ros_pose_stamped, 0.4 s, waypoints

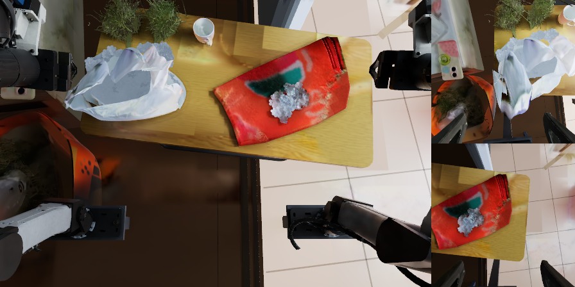R 281 -360 301, 45 0 -89, -1 -100 0, 83. L 278 291 303, 44 -3 -90, -11 -99 -2, 84. Camera -2 0 871, 23 -3 -97, 0 -100 3
right_pose: {position: {x: 0.2806, y: -0.3599, z: 0.3005}, orientation: {x: 0.972, y: -0.006, z: 0.233, w: 0.001}}
right_gripper: {position: 0.0830}
left_pose: {position: {x: 0.2781, y: 0.2911, z: 0.3026}, orientation: {x: 0.972, y: -0.054, z: 0.228, w: 0.003}}
left_gripper: {position: 0.0841}

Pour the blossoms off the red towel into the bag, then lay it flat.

right_pose: {position: {x: 0.3340, y: -0.3720, z: 0.2491}, orientation: {x: 0.967, y: 0.012, z: 0.256, w: -0.002}}
right_gripper: {position: 0.0682}
left_pose: {position: {x: 0.2754, y: 0.1770, z: 0.2753}, orientation: {x: 0.970, y: 0.025, z: 0.243, w: -0.016}}
left_gripper: {position: 0.0675}
